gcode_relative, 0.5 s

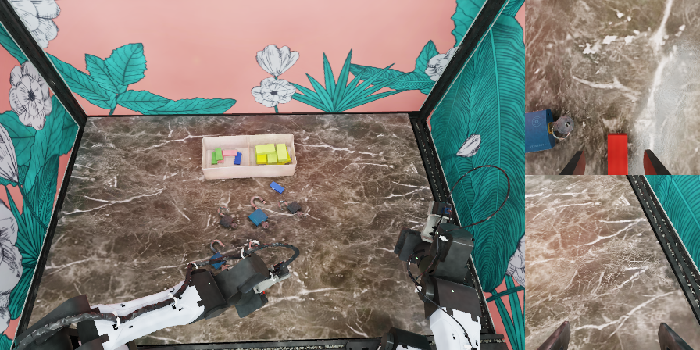R 257 -384 138, 71 -23 -67, -30 -95 0, 68. L 160 2 43, 19 -43 -88, -92 -39 -1, 44. Camera -10 3 920, 49 -2 -87, -3 -100 0

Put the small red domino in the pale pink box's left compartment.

T1 G91 G1 X0.0 Y0.0 Z0.0 A0.0 B0.0 C0.0 S68.3
T2 G91 G1 X0.4 Y-0.7 Z-0.1 A0.0 B0.0 C0.0 S45.4
